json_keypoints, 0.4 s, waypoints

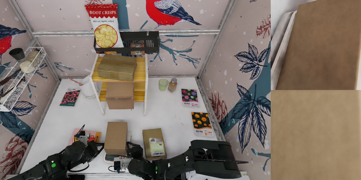R 145 -15 92, 76 51 -40, 47 -2 88, 46. L 155 119 99, 58 -61 -54, 20 -53 82, 0. Camera -128 -56 876, 65 0 -76, -1 -100 -1
{"right": {"points": [53.0, -76.5, 139.2, 129.1, -14.6, 62.6, 160.1, -15.8, 121.0]}, "left": {"points": [85.5, 192.1, 163.4, 157.2, 113.2, 107.4, 153.2, 123.8, 90.9]}}

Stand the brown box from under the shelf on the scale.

{"right": {"points": [58.4, -89.2, 136.1, 139.6, -33.7, 59.8, 169.0, -34.8, 118.9]}, "left": {"points": [89.1, 198.8, 158.7, 166.9, 126.0, 102.7, 162.8, 136.8, 86.4]}}
